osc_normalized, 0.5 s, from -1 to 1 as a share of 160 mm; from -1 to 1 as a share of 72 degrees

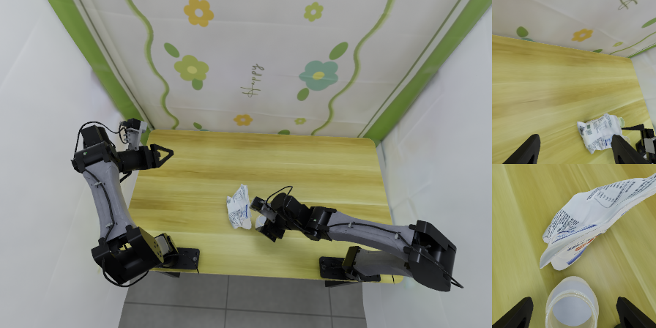R 134 -8 81, 22 57 -79, 93 -37 -1, 79. L 270 322 257, 58 -57 -58, -20 -79 58, 67. Camera -121 42 946, 47 2 -88, 6 -100 0

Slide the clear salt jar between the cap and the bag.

[-0.001, -0.004, 0.002, -0.002, 0.001, 0.000, -0.73, 0.000, 0.000, 0.000, 0.000, 0.000, 0.000, -0.48]
